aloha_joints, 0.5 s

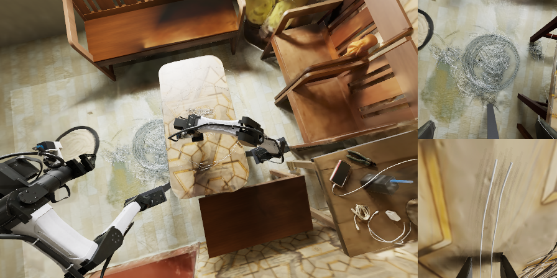R joints 56 138 116 -70 -5 -24, 247 -12 29, -9 3 -99, 98 -18 -10, 25. L joints 13 77 99 -85 6 10, 272 445 321, 46 0 -89, 2 -100 1, 92. Camera 99 -25 886, 13 -5 -99, -37 -93 0
[0.221, 1.351, 1.732, -1.492, 0.113, 0.182, 1.00, 0.971, 2.409, 2.024, -1.215, -0.087, -0.414, 0.27]

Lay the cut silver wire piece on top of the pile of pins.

[0.221, 1.351, 1.732, -1.492, 0.113, 0.182, 1.00, 0.970, 2.409, 1.999, -1.212, -0.083, -0.398, 0.21]
